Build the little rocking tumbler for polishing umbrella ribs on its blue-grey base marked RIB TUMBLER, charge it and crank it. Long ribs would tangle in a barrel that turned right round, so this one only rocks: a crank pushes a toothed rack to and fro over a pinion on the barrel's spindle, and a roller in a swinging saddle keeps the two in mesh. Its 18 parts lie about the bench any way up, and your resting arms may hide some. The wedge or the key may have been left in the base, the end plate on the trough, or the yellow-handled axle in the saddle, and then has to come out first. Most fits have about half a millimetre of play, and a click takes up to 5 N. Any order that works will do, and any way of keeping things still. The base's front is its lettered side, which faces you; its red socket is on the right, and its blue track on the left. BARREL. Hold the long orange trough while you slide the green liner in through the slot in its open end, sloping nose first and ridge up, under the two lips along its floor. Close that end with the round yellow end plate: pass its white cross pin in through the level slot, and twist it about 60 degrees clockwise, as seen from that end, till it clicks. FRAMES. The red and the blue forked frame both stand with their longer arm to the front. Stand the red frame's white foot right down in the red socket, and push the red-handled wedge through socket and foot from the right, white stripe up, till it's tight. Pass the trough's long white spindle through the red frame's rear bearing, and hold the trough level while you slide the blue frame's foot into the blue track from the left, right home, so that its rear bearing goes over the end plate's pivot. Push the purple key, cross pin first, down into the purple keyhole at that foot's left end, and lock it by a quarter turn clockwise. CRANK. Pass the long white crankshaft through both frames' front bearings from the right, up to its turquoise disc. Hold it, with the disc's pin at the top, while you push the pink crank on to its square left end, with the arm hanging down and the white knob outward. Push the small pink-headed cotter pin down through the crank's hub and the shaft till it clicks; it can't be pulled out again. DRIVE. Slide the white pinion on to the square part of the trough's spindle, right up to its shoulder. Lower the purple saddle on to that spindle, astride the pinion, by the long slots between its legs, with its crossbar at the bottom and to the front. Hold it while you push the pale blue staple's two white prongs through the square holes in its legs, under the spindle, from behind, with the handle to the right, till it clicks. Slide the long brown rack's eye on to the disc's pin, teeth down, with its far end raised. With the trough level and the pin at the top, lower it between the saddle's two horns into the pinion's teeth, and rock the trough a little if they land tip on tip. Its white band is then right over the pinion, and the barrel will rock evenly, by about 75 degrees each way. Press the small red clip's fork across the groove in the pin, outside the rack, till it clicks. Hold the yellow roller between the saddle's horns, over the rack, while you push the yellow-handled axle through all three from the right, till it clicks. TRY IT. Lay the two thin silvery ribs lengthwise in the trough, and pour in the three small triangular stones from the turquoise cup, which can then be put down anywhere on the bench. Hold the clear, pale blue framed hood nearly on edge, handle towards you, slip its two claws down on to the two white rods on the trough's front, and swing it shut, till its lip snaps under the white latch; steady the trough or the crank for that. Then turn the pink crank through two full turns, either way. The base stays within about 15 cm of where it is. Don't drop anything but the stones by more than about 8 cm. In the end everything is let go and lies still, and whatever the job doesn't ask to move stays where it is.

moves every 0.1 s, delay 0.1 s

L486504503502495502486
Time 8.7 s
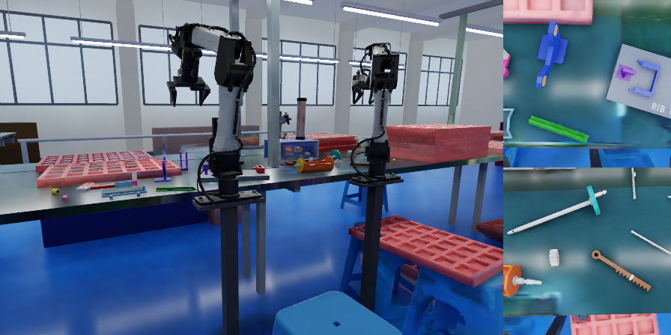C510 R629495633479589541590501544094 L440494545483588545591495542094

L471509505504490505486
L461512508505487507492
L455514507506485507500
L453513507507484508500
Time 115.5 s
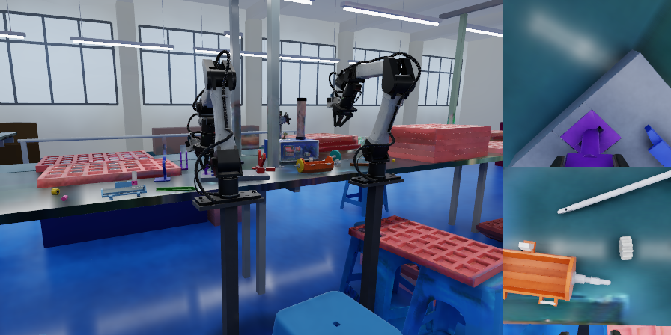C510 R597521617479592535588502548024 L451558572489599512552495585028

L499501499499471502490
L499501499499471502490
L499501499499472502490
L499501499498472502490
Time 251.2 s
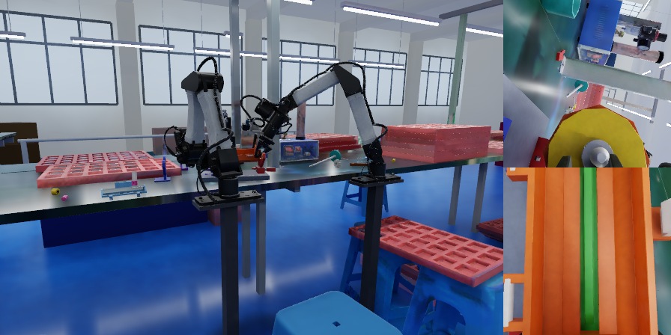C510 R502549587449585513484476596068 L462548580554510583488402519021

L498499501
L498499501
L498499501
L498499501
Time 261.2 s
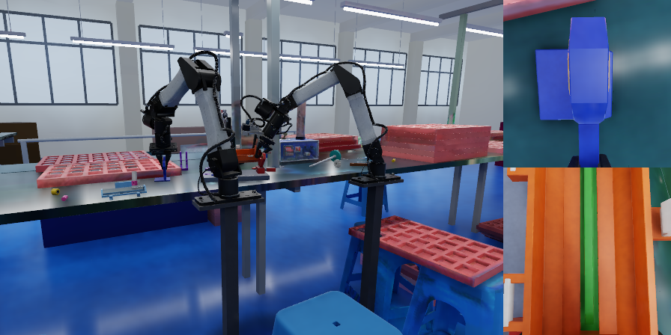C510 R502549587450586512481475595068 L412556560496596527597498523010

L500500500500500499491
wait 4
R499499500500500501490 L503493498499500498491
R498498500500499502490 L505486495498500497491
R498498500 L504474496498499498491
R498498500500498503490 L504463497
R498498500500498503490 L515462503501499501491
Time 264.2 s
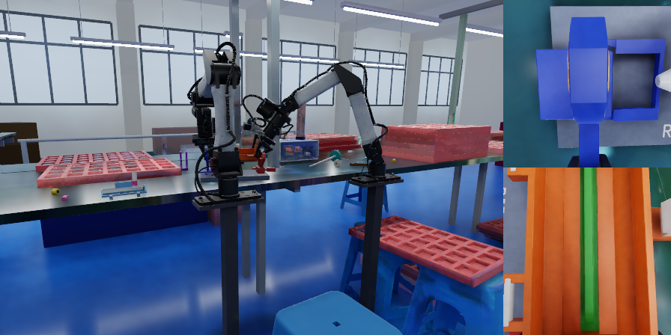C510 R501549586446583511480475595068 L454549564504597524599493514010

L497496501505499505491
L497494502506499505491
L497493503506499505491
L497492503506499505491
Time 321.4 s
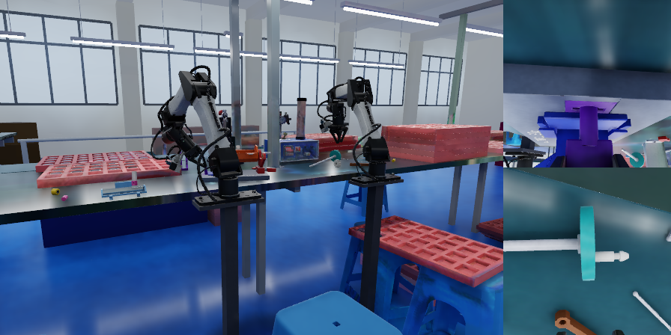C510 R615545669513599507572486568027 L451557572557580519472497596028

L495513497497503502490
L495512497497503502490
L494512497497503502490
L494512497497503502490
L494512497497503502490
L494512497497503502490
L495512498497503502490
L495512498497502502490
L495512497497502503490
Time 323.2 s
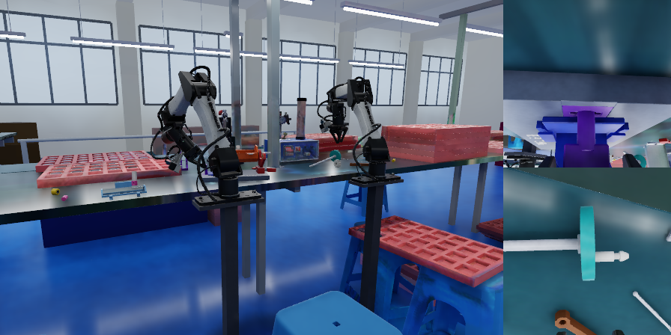C510 R615545669513599507572486568027 L450557572556581519473496596040

L503497498
L503497498
L503497499
L503497499
L503497499
L503497499
L503497499
L503497499
L502497499
L502498499
L501498500
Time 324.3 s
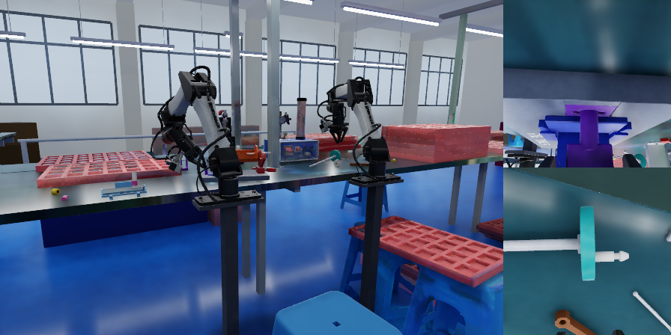C510 R615545669513599507572486568027 L450557572557580518473497596040

hold
hold
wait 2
L493489496499501500500
L486479491499502500500
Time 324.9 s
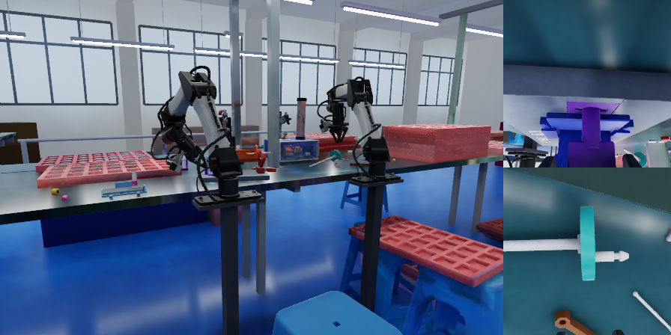C510 R615545669513599507572486568027 L451557571558580517474498596040

L480473493503507505500
L477474496508511510500
L486483496511516514500
L493488496512519517500
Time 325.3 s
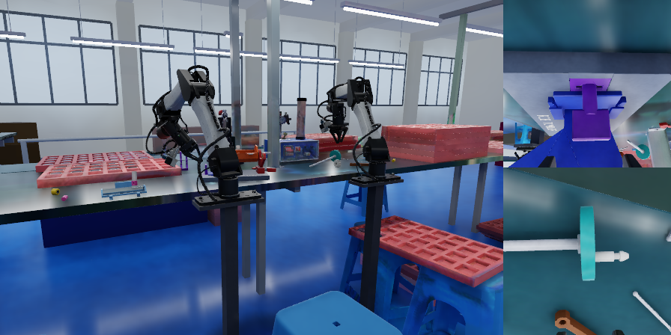C510 R615545669513599507572486568027 L446550570557580518480492598040

L495489498514521519500
L495491499515521520500
L495494502515522521500
L495496504516523522500
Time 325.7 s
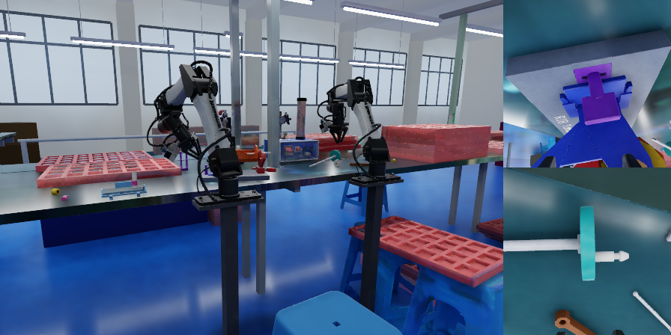C510 R615545669513599507572486568027 L447547567551584518499479598040

L494496505516523523500
L493495506517523523500
L492495507517523524500
L491495508517522524500
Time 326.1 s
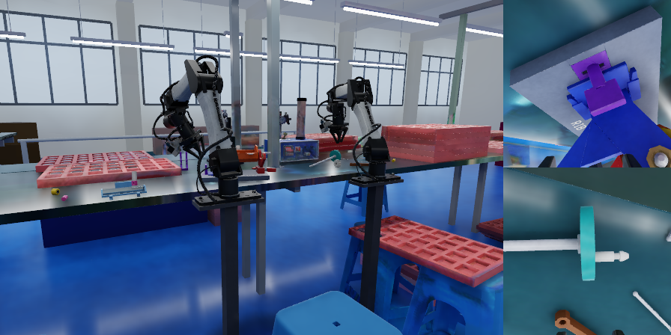C510 R615545669513599507572486568027 L449546566543588519522469593040

L491494509516522524500
L490493510516522524500
L489493511516523524500
L489493510516522524500
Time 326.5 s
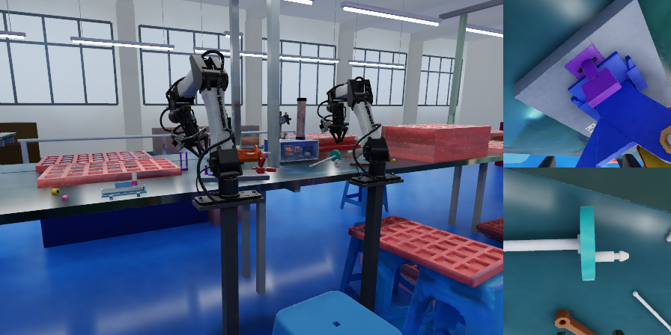C510 R615545669513599507572486568027 L450544565535591521545464582040

L489492510516522525500
L489491511516522525500
L489490512516522526484
L488489513517522526484
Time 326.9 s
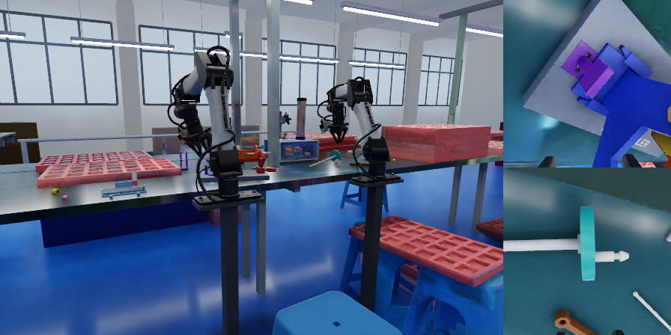C510 R615545669513599507572486568027 L452543564527593523565465567033

L488489513516522526491
L487488514516522526500
L487487515516521526500
L487487515516521527500
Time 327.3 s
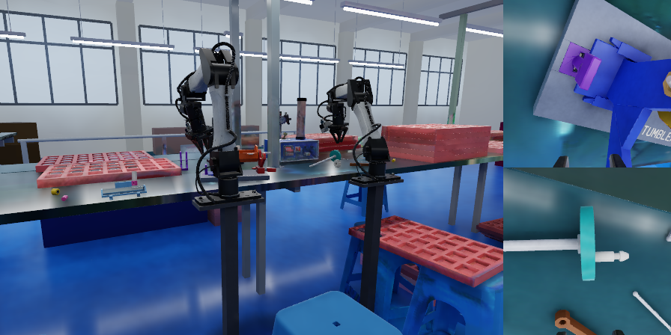C510 R615545669513599507572486568027 L453541562518594528583470548025

L487486515516520527500
L487485516516520527500
L487484518516518526500
L487484519515516525500
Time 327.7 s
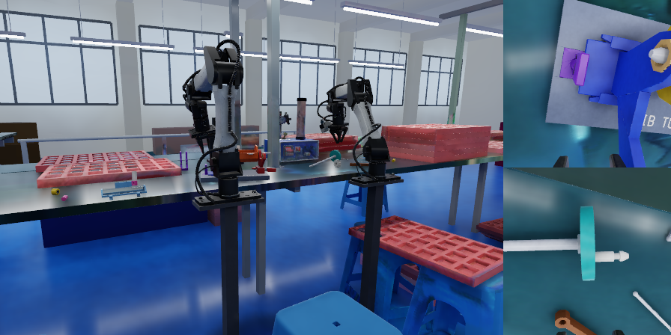C510 R615545669513599507572486568027 L454540561509594532594481528025

L486489522515513522500
L485494525514510520500
L485495525513506516500
L486494524511503513500
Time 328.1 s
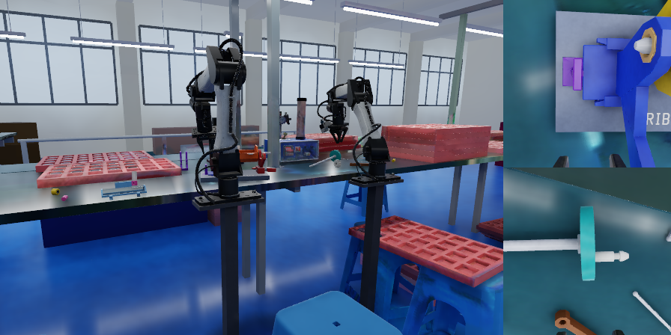C510 R615545669513599507572486568027 L455542562504593536598490515025

L486493524511501511500
L487495522510500510500
L489498521508500509500
L489499520508500508500
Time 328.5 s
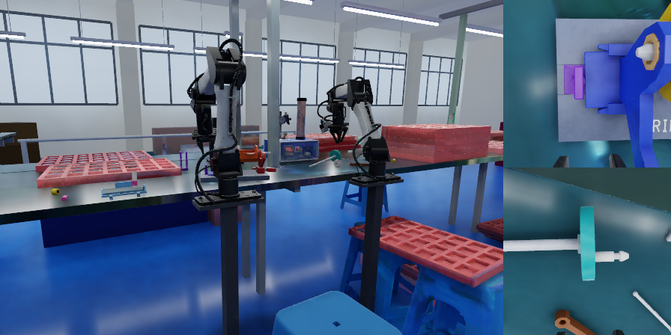C510 R615545669513599507572486568027 L454543562503593537599492513025

L489497521508499508500
L488497519507499508500
L488495519507499508500
L488495519507499507500
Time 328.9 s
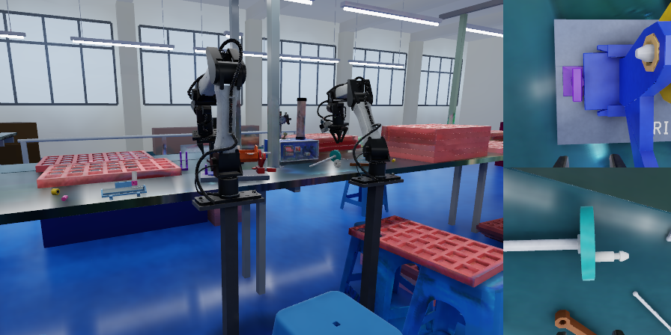C510 R615545669513599507572486568027 L455543563502593538599492513025

L488495519507499507500
L488495519507499507500
L489495518507499507500
L491495516506499506500
L493495512505499504500
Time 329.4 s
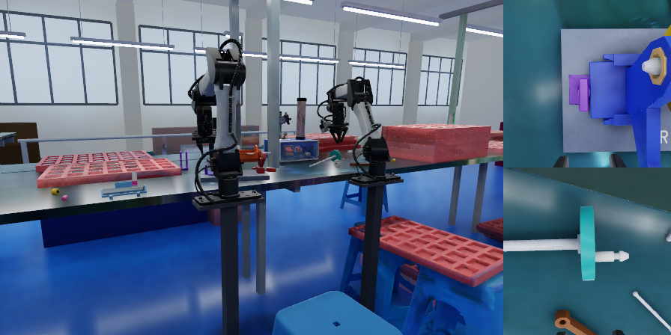C510 R615545669513599507572486568027 L453543566498591540599496513025

L496497508504499502500
L498497505
L499498502
hold
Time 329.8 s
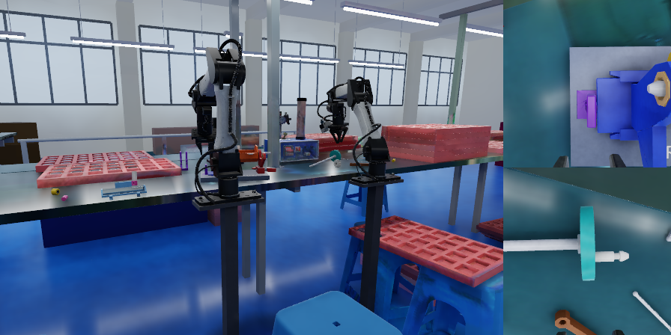C510 R615545669513599507572486568027 L452542568496590544599498513025

hold
hold
L500507506501501499500
L499513513503502499500
L499521516502502499500
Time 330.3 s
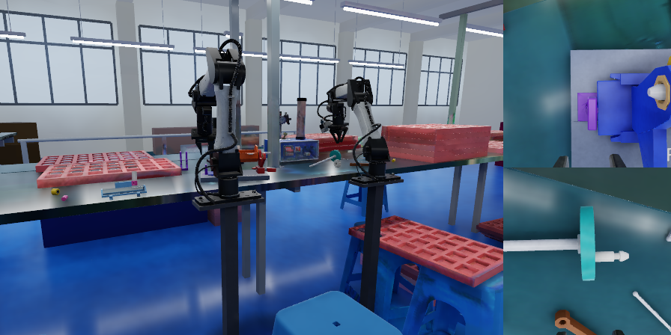C510 R615545669513599507572486568027 L451543569495589545599499513025

L501524514501502498500
L502517512502502498500
L503513510502502498500
L503511509502502499500
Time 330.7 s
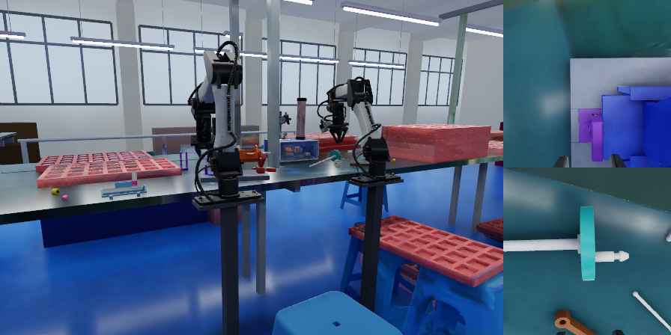C510 R615545669513599507572486568027 L450550572496590544599499513025

L504512507
L505512505
L505511504
L505510504500501498500
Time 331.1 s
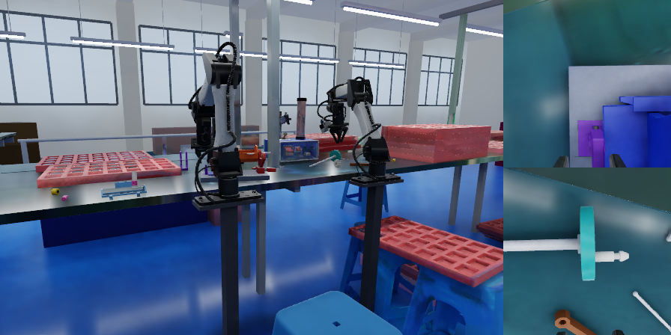C510 R615545669513599507572486568027 L450552573496589545599499512025

L505511503499501497500
L505511502498501497500
L505508501499501497500
L505504501
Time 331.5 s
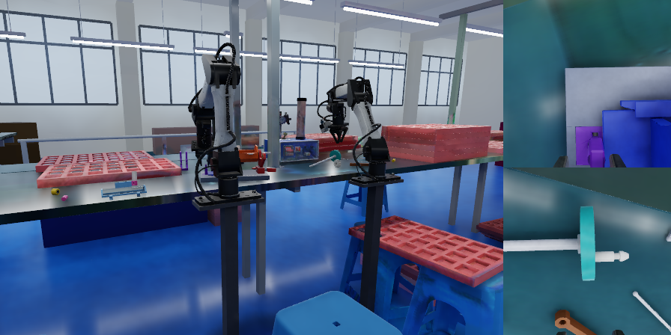C510 R615545669513599507572486568027 L450555574496590543599498512024

L504502501
L505502501
L505502500
L505502500
L505502500
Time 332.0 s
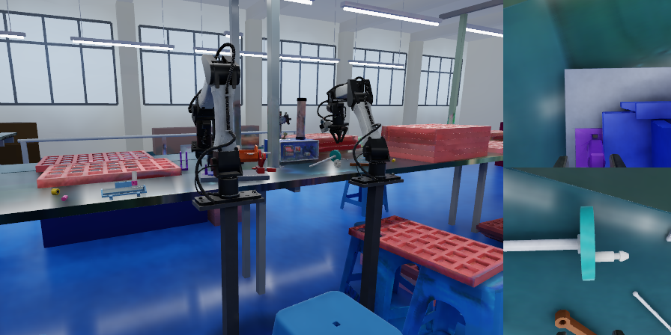C510 R615545669513599507572486568027 L450555574497590544599498512024

L504502500
L502502500
hold
hold
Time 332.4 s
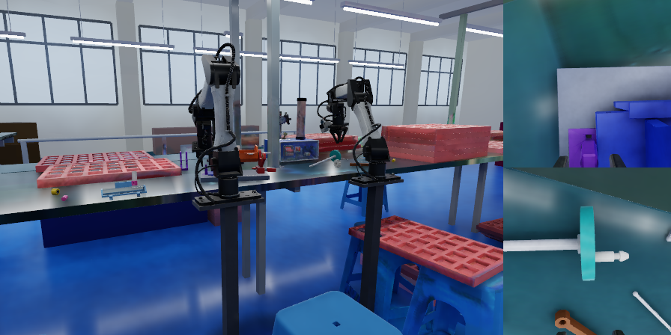C510 R615545669513599507572486568027 L451556574499590544599496511024

hold
hold
L499500500500500501476
L499500500500500501476
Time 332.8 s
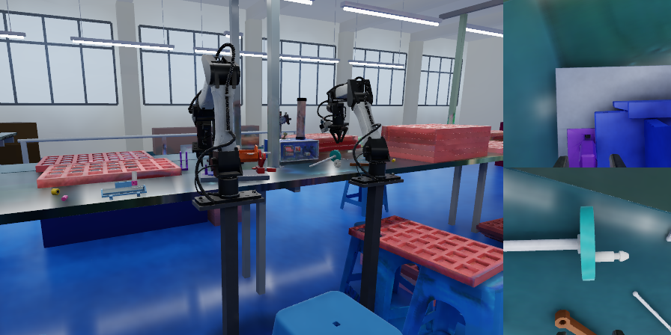C510 R615545669513599507572486568027 L451556574499590544599496511009

L499500500500500501492
L499500500500500501494
L500500499500500501494
L500499500500500501494
L500500499
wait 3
L500500499500508500494
L501500499500515500494
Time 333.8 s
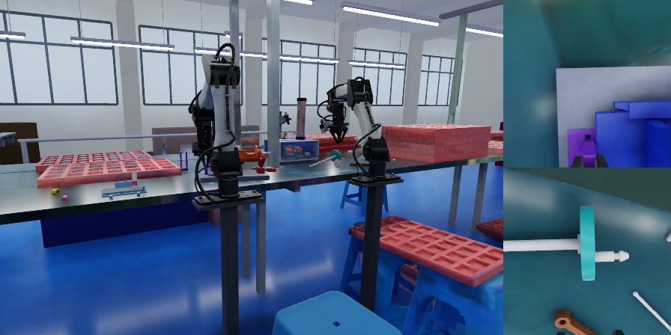C510 R615545669513599507572486568027 L451556574499590544599496511007

L502500499500523500494
L505500499500527499494
L506500498499529498494
L506500498498530498494
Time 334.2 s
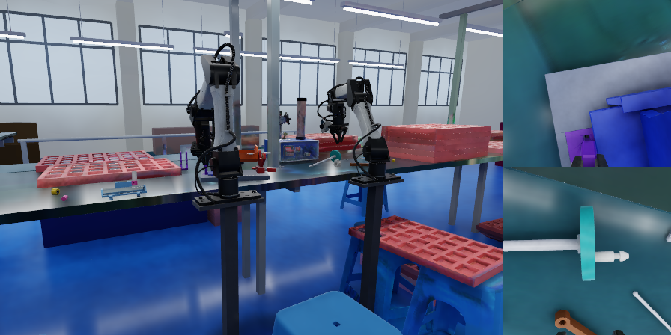C510 R615545669513599507572486568027 L452556574506589544599498490007

L507500497498530497494
L506500497499529497494
L506500496499529497494
L507500496499529497494
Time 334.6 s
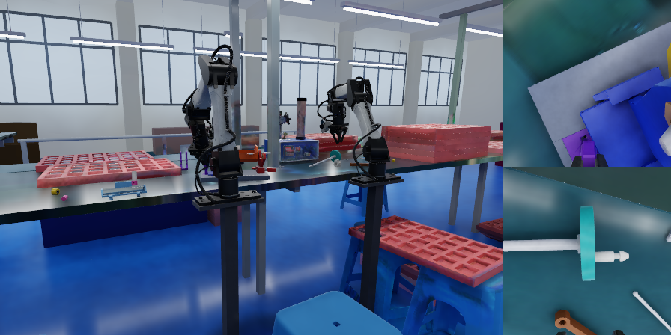C510 R615545669513599507572486568027 L452556574517590541594498465007

L506500496499528497494
L506500495499528497494
L506500495499528497494
L506500495498528497494
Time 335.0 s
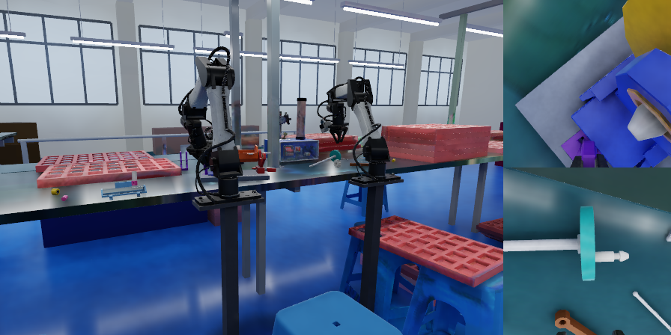C510 R615545669513599507572486568027 L453556574526590535582499443007

L506500495498528497494
L506500494499527496494
L506500494499527496494
L505499494499527496494
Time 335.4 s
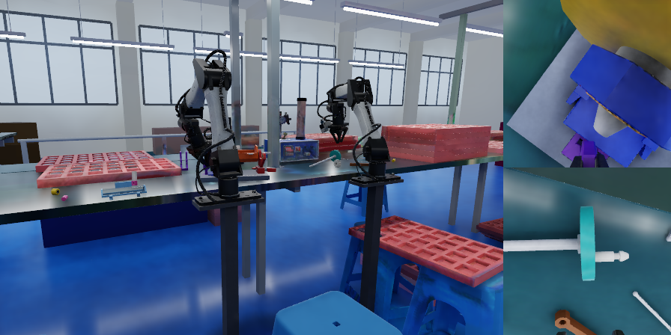C510 R615545669513599507572486568027 L453556574533591527566498425007

L505499493498527496494
L504500492498527496494
L504500493499527496494
L504499493499527496494
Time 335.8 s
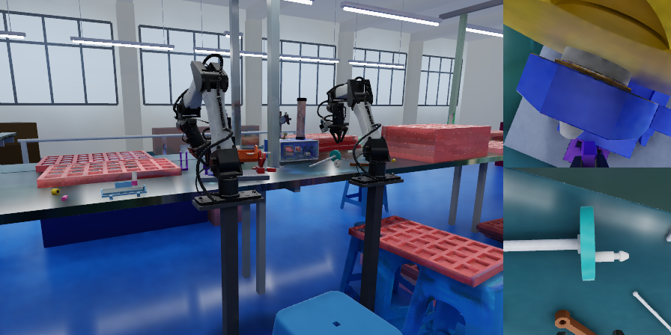C510 R615545669513599507572486568027 L454556574538591517546497411007

L504499494499527496494
L503499493499527496493
L502499496499525497493
L501500499500523497494
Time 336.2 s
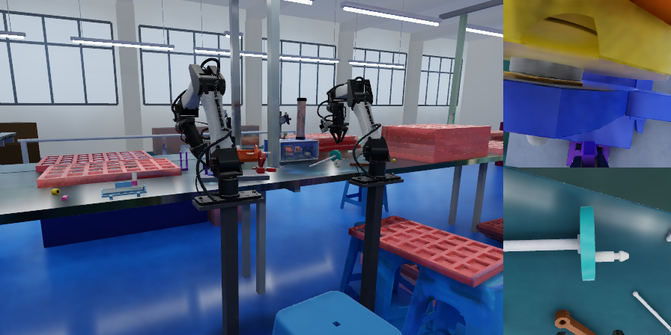C510 R615545669513599507572486568027 L454556574542591508524497403007

L501500499500516498493
L501500499500511498494
L501500499500507499493
L501500500499505499494
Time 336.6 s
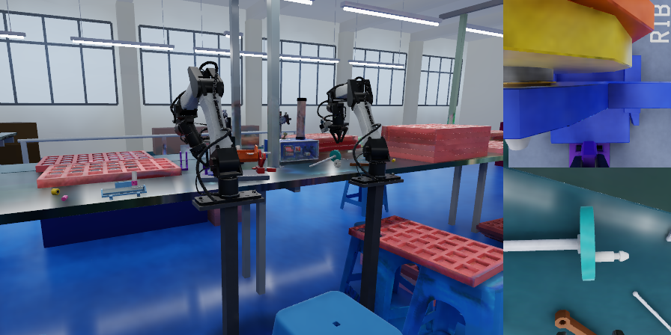C510 R615545669513599507572486568027 L454556573543590504513497401007

L501500500499504499493
L501500500499503499493
hold
hold
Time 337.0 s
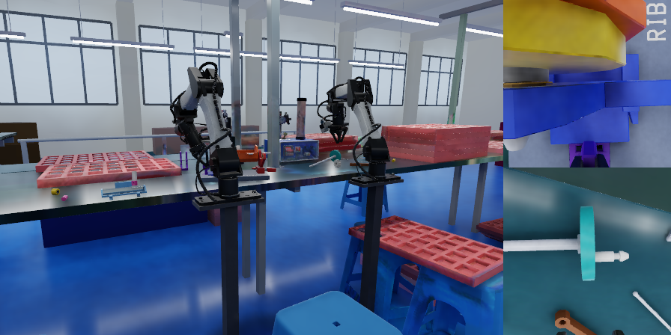C510 R615545669513599507572486568027 L454556573544590502511497401007

hold
hold
hold
hold
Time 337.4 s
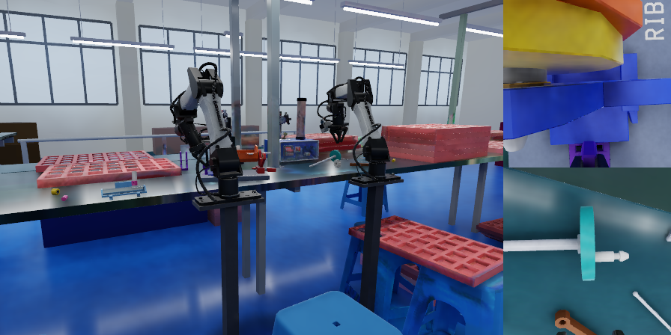C510 R615545669513599507572486568027 L454556573544590502510497401007

L501500500499500499514
L501500500499500499514
L501500500500500499511
L500496498
L498494497
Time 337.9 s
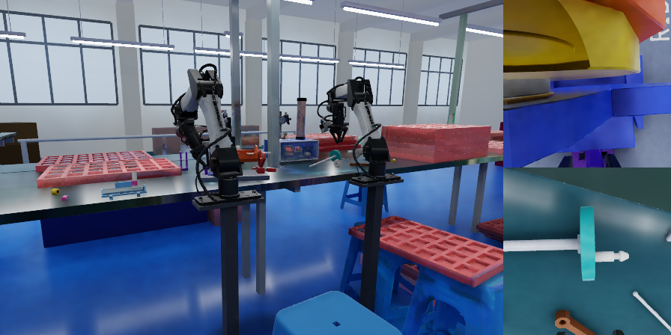C510 R615545669513599507572486568027 L454557574544590501509496400019

L499494497
L499494497
L500494497
L500494497
L501494498
L501495498
L501495498
L501495497
L501497497
L501499497
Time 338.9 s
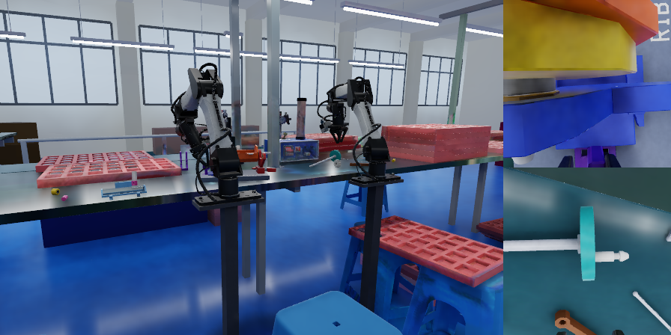C510 R615545669513599507572486568027 L454556574544590502509498400019

L502501497
L502502498
L501502498
L501502498
